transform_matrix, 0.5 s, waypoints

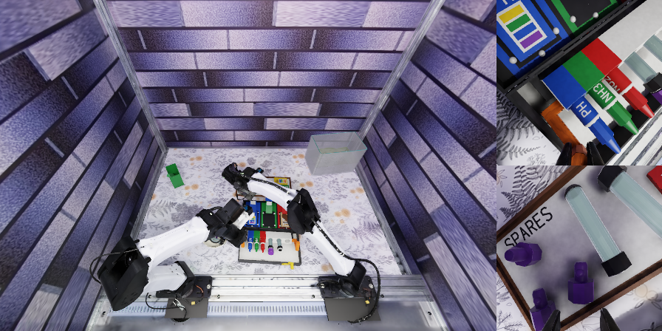R 406 67 45, 45 -12 -89, -61 -77 -20, 31. L 154 87 83, 8 -44 -89, -62 -72 30, 14. Camera -143 68 886, 65 0 -76, 0 -100 0
right matrix: 0.654 -0.611 0.446 0.406 -0.632 -0.766 -0.122 0.067 0.416 -0.202 -0.887 0.045; gripper: 0.031
left matrix: 0.779 -0.622 0.079 0.154 -0.531 -0.721 -0.445 0.087 0.334 0.305 -0.892 0.083; gripper: 0.014

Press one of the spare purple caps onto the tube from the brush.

right matrix: 0.655 -0.612 0.443 0.416 -0.633 -0.764 -0.120 0.063 0.412 -0.202 -0.888 0.024; gripper: 0.030
left gripper: 0.000
